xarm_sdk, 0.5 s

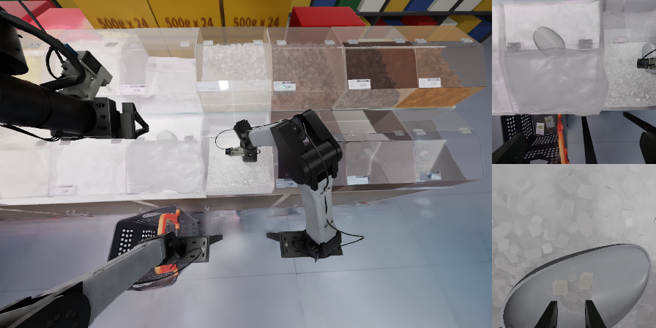R 404 -38 -66, 25 0 -97, 97 -2 25, 25. L 277 270 315, 48 -1 -88, -1 -100 0, 92. Camera 52 -1 570, 43 -3 -90, -4 -100 1
right.set_servo_cartesian([404.4, -37.7, -66.4, 165.4, -0.4, 88.8])
right.set_gripper_position(228)
left.set_servo_cartesian([277.2, 270.2, 315.0, 179.7, -28.5, -0.5])
left.set_gripper_position(850)

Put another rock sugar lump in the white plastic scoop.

right.set_servo_cartesian([401.6, -34.5, -27.9, 162.9, -2.4, 89.5])
right.set_gripper_position(235)
left.set_servo_cartesian([277.3, 270.2, 315.1, 179.7, -28.5, -0.5])
